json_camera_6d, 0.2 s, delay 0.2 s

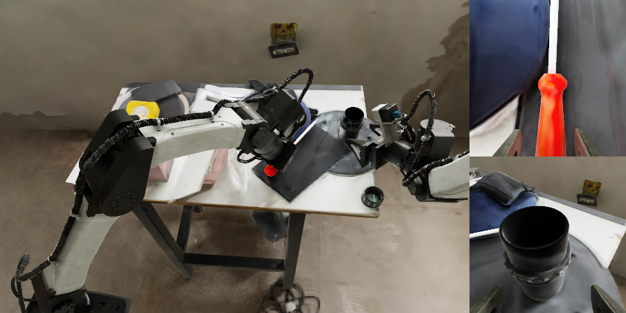R 321 -55 833, -50 -45 74, 84 -48 27, 78. L 112 -2 822, 35 22 91, 77 49 -42, 47. Camera 710, -9 -57 -82
{"right": {"position": [0.321, -0.055, 0.833], "rotation": [-0.231, -0.754, -0.614, 0.836, -0.478, 0.272], "gripper": 0.078}, "left": {"position": [0.112, -0.002, 0.822], "rotation": [0.536, -0.844, -0.008, 0.766, 0.490, -0.416], "gripper": 0.047}}

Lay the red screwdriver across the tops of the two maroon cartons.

{"right": {"position": [0.323, -0.060, 0.792], "rotation": [-0.248, -0.724, -0.644, 0.808, -0.521, 0.275], "gripper": 0.079}, "left": {"position": [0.115, 0.004, 0.827], "rotation": [0.546, -0.837, -0.029, 0.749, 0.503, -0.431], "gripper": 0.047}}
